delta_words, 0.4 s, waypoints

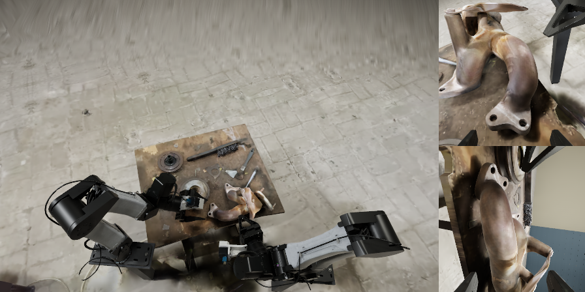R 94 894 295, -34 36 87, -9 -93 36, 64. L -44 921 359, 89 46 0, -11 22 -97, 66. Camera 977, 1 82 57, 100 -2 0

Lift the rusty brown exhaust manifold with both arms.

R right 1 down 22 away 14 tipaway 2 tipright 5 close 1 L right 18 down 2 near 11 tipaway 9 cw 5 tipright 5 close 1
